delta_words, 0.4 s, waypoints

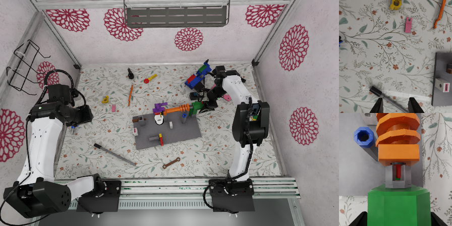R 141 804 429, -52 85 -8, -19 -2 98, 61. L -372 701 324, 3 93 37, 96 -13 25, 29. Camera 905, -1 90 44, 100 2 0

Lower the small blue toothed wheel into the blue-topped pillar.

R up 5 near 2 tipnear 1 open 1 L left 48 down 62 away 26 tipaway 7 ccw 33 tipleft 7 close 2
